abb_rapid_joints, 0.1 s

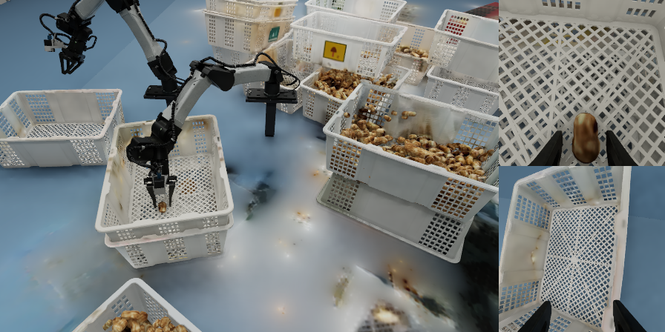R joints -109 116 81 -37 -37 -19, -44 -654 260, 49 -43 -76, -87 -22 -44, 59. L joints -42 165 128 -23 -32 -51, 516 -134 94, 66 11 -74, 27 -96 10, 43. Camera 1200 188 911, -73 -4 -68, -6 100 0
T_ROB_R: MoveAbsJ [-108.5,116.1,80.5,-36.5,-36.9,-19.4], vmax, fine, tool0;
T_ROB_R: g_MoveTo 58.5;
T_ROB_L: MoveAbsJ [-41.8,165.0,127.8,-23.4,-31.5,-51.1], vmax, fine, tool0;
T_ROB_L: g_MoveTo 42.7;

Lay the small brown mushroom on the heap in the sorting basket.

T_ROB_R: MoveAbsJ [-95.9,117.2,84.5,-44.9,-34.6,-23.9], vmax, fine, tool0;
T_ROB_R: g_MoveTo 60.1;
T_ROB_L: MoveAbsJ [-41.4,166.2,129.2,-22.8,-29.4,-50.6], vmax, fine, tool0;
T_ROB_L: g_MoveTo 37.8;
